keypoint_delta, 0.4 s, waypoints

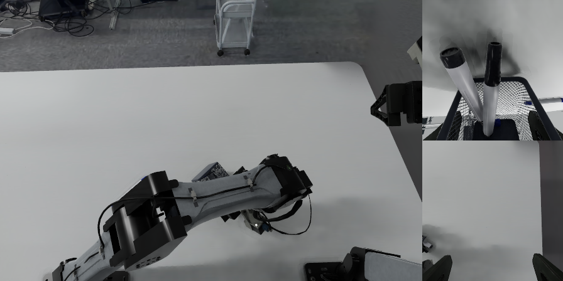R 354 393 287, -4 88 47, 100 1 6, 92. L 28 646 209, -45 83 34, -69 -8 -72, 75. Camera 698, 0 87 49, 100 0 0

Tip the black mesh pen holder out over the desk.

R500500500 L478491520502492535487477519
